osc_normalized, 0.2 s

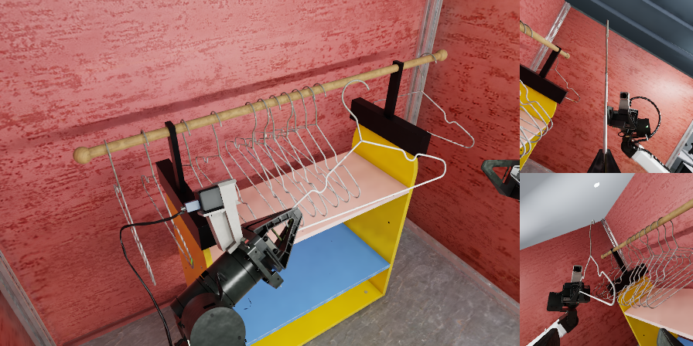R 270 -229 586, 55 75 38, 82 -37 -45, 69. L 330 134 602, 19 -92 33, -86 1 51, 2. Camera -2 351 952, 73 -37 -57, -47 -88 -3

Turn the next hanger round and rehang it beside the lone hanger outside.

[0.000, 0.000, 0.000, 0.000, 0.000, 0.000, -0.50, 0.000, -0.002, -0.002, -0.003, 0.004, -0.003, 1.00]
